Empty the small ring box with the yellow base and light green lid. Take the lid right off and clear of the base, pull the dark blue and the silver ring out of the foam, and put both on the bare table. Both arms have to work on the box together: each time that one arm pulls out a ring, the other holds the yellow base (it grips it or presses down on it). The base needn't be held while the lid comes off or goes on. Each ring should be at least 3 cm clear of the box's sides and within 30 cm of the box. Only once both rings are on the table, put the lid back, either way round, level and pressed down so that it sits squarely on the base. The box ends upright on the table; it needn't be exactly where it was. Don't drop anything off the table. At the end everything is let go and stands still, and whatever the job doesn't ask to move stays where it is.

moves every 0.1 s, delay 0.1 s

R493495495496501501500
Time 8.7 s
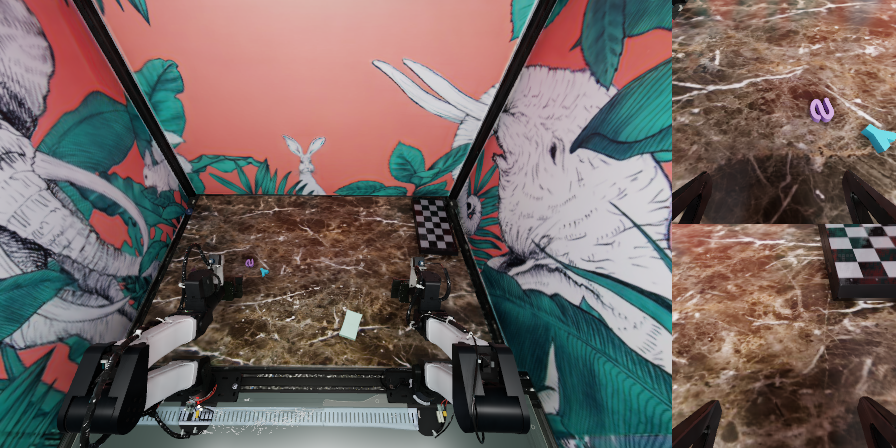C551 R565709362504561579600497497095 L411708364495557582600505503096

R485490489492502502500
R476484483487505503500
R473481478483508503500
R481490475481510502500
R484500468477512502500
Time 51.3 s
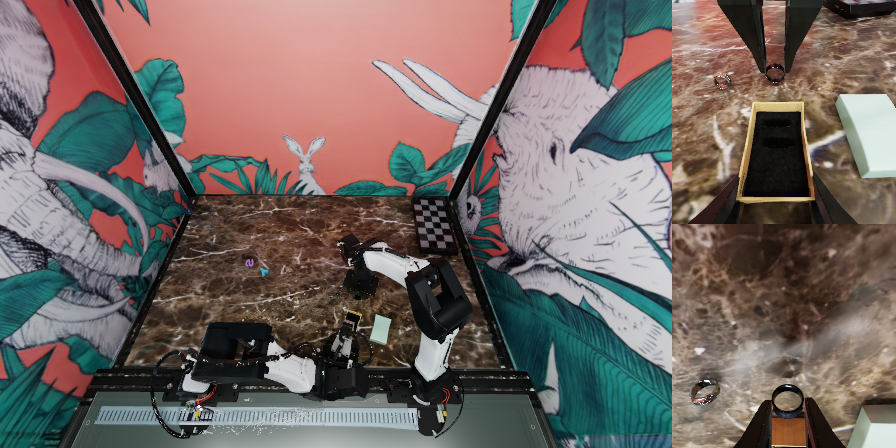C551 R522715348498600494595500469021 L513717322528542586595500469046

R504505505 L499503499
R504503504 L499503499
R504502504 L499502499
R504501503 L499502500
R504501503 L499502500
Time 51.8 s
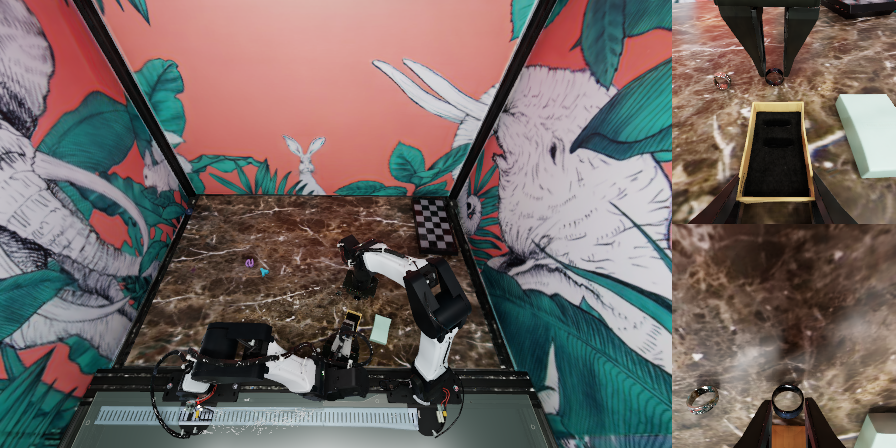C551 R521716349498600494595500469021 L513717322528542586595500469046

R504501503 L499503500
R505501503 L499503499
R505501503 L499502499
R505501503 L499503499
R505501503 L499502499
R505501503 L499503499
R504501502 L499503499
R502501501 L499502500
L499502500
L499503499
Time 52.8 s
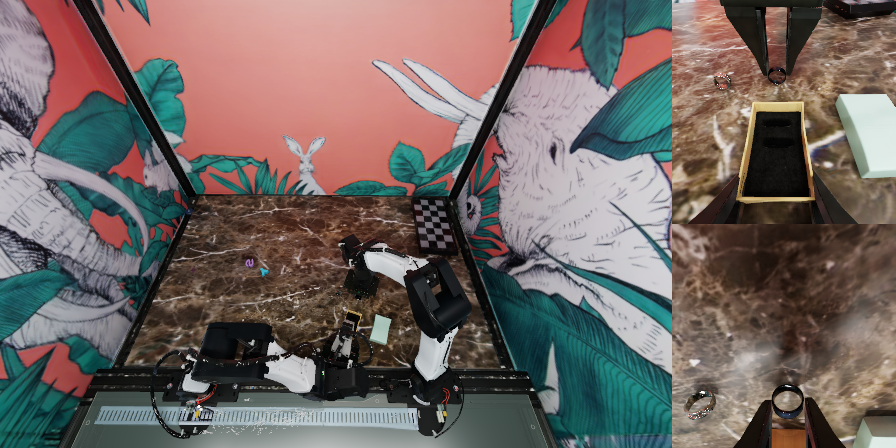C551 R523716349499600495595500469021 L513717322528542586595500469046

L499503499
R500500500500500500516 L499500499500500501524
R500500500500500500516 L499498499500500501524
R500493500500500500511 L497492494500500500515
R500486500 L497485489
R500474500 L493477476
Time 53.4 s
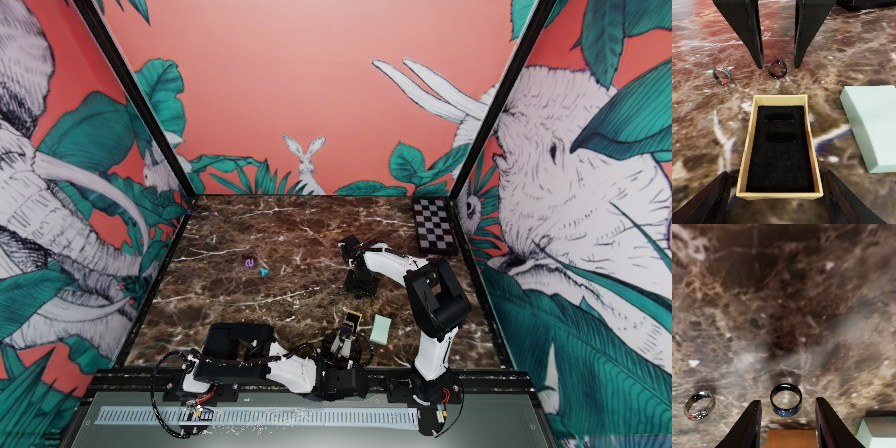C551 R523716349499600494595499469037 L512719321527543586595501469070

R499463501 L490469466
R506466489 L490466466
R515473474502500500500 L492464473501498496500
R516481473 L495466488502496493500
R519487468501499499500 L498468497503495492500
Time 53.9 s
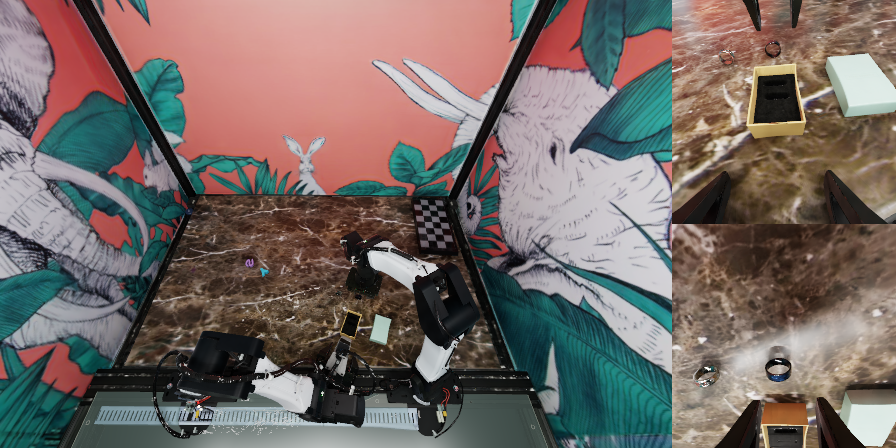C551 R526709344500600495595499469037 L509717309527548584594507465070

R519492468 L500470501504496492500
R519493467 L504470502504497491500
R516490472504499501500 L507469501504498490500
R513491477504499501500 L508469501504498489500
R513493478503499501500 L508469501504498489500
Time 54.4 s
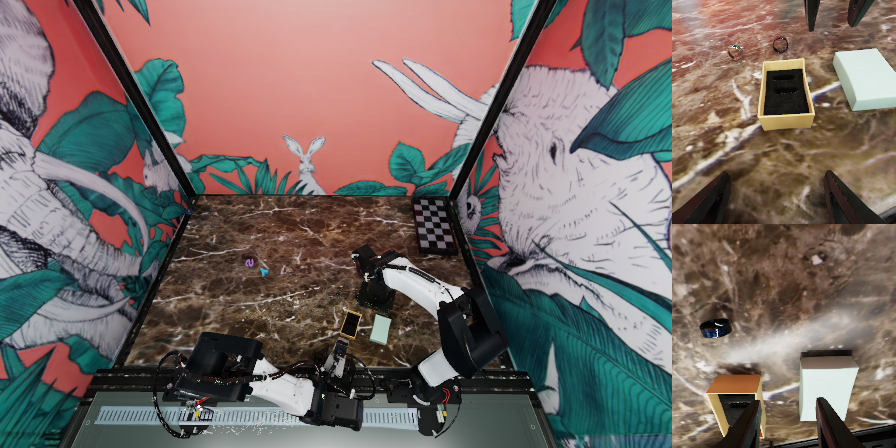C551 R533708333501600496595498469037 L507717309525548584594508467070

R510494482 L508469501504498490500
R508494485 L508469501504498490500
R505494489 L508469501504498490500
R505496490 L509469501504498489500
R505497490 L509468501504498489500
